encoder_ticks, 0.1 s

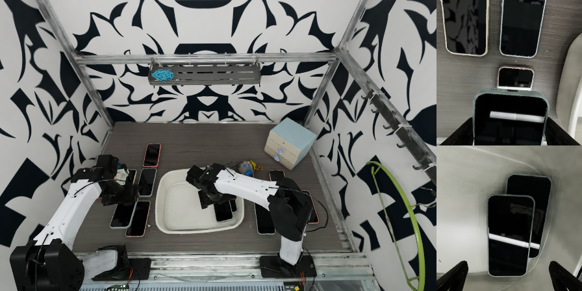R joints 55 104 81 -66 16 41, 233 -54 92, 22 -14 -97, 22 -96 18, 90. L joints 2 69 55 -66 3 -3, 223 306 120, 17 -5 -98, 9 -99 7, 76. Camera -128 -42 885, 63 -1 -78, -2 -100 0
2670,3234,2970,1299,2228,2516,90,2069,2834,2679,1300,2083,2013,76

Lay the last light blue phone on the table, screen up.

2669,3237,2966,1303,2237,2523,90,2138,2815,2655,1323,2073,2128,60
